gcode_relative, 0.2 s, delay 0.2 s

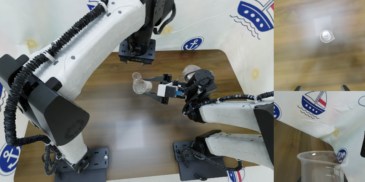R 216 -11 181, 18 98 0, 82 -15 55, 40. L 291 14 225, 19 3 -98, -15 -99 -6, 48. Camera -7 50 607, 43 -8 -90, -8 -100 5

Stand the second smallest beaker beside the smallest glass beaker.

T1 G91 G1 X0.0 Y0.0 Z0.0 A0.0 B0.0 C0.0 S0.0
T2 G91 G1 X-15.9 Y3.2 Z6.6 A-2.9 B-3.9 C-6.4 S59.1
